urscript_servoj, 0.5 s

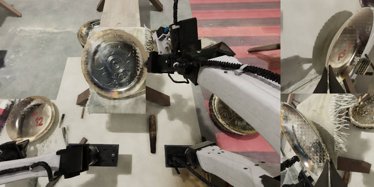R joints 17 83 54 -22 -26 19, 335 -18 306, 42 59 -69, 27 -81 -53, 3. L joints 98 140 73 -19 36 -5, 41 600 39, 57 14 -81, 80 15 58, 3. Camera 57 -2 708, 36 2 -93, 1 -100 -1
servoj([0.3007, 1.4420, 0.9426, -0.3784, -0.4586, 0.3302]) # right
rq_move(248) # right
servoj([1.7172, 2.4415, 1.2761, -0.3277, 0.6225, -0.0792]) # left
rq_move(246) # left

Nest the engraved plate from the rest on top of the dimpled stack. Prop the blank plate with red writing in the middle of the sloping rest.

servoj([0.3195, 1.3654, 1.0328, -0.4622, -0.4391, 0.3324]) # right
rq_move(255) # right
servoj([1.7099, 2.3224, 1.2636, -0.3905, 0.6326, -0.0897]) # left
rq_move(255) # left
